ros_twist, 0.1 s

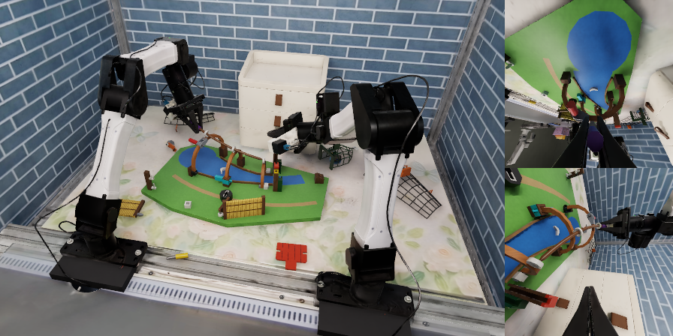R 386 -42 160, 27 91 -32, 19 27 94, 0. L 399 191 143, -19 -39 -90, 89 -45 1, 12. Camera -467 -153 704, 77 15 -62, 20 -98 0

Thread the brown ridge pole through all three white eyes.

right_twist: {linear: {x: 0.000, y: 0.000, z: 0.000}, angular: {x: 0.00, y: 0.00, z: 0.00}}
right_gripper: {position: 0.000}
left_twist: {linear: {x: -0.008, y: -0.016, z: -0.009}, angular: {x: 0.01, y: 0.07, z: 0.07}}
left_gripper: {position: 0.000}
